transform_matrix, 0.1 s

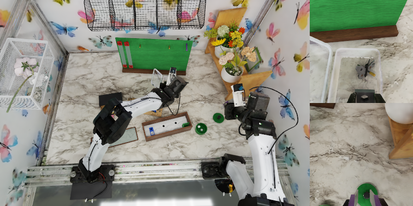R 259 -325 175, 70 6 -71, 8 -100 0, 31. L 429 -79 91, 77 -15 -62, -20 -98 -1, 20. Camera -91 16 901, 45 -1 -89, -3 -100 0
right matrix: 0.708 0.084 0.702 0.259 0.058 -0.996 0.060 -0.325 0.704 -0.002 -0.710 0.175; gripper: 0.031
left matrix: 0.603 -0.200 0.772 0.429 -0.130 -0.980 -0.153 -0.079 0.787 -0.008 -0.617 0.091; gripper: 0.020

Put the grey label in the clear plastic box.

right matrix: 0.707 0.085 0.702 0.259 0.058 -0.996 0.061 -0.325 0.705 -0.003 -0.710 0.175; gripper: 0.029
left matrix: 0.564 -0.185 0.805 0.440 -0.110 -0.983 -0.149 -0.077 0.819 -0.004 -0.574 0.097; gripper: 0.015
